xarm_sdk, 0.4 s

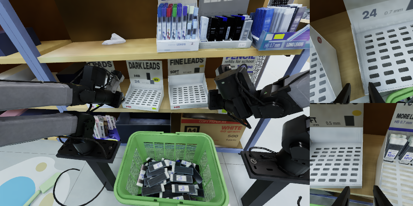R 226 -145 88, 91 14 -40, 16 -99 2, 39. L 240 265 50, 78 -14 -62, -27 -95 -13, 30. Camera -244 -1 405, 78 17 -61, 15 -99 -8
right.set_servo_cartesian([226.3, -144.5, 88.1, 177.0, -66.6, 11.9])
right.set_gripper_position(356)
left.set_servo_cartesian([239.9, 264.9, 50.5, -168.2, -51.0, -25.2])
left.set_gripper_position(274)

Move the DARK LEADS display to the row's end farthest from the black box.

right.set_servo_cartesian([226.3, -144.5, 88.0, 176.9, -66.6, 12.0])
right.set_gripper_position(348)
left.set_servo_cartesian([271.6, 210.2, 98.5, -174.4, -61.5, -13.7])
left.set_gripper_position(281)
